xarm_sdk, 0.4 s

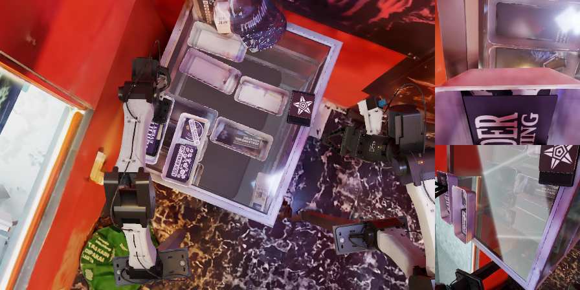R 261 -205 212, 30 60 -74, -20 -72 -67, 87. L 421 242 41, -2 0 -100, -41 -91 1, 37. Camera 188 96 1333, 9 -1 -100, -14 -99 0
right.set_servo_cartesian([260.7, -205.3, 212.5, -137.9, -5.6, -20.8])
right.set_gripper_position(803)
left.set_servo_cartesian([421.3, 241.6, 41.4, 179.4, 1.0, -24.1])
left.set_gripper_position(341)

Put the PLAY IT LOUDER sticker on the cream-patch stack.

right.set_servo_cartesian([260.8, -205.2, 212.5, -137.8, -5.5, -20.8])
right.set_gripper_position(808)
left.set_servo_cartesian([421.0, 241.7, 37.5, 178.9, 1.3, -24.4])
left.set_gripper_position(312)
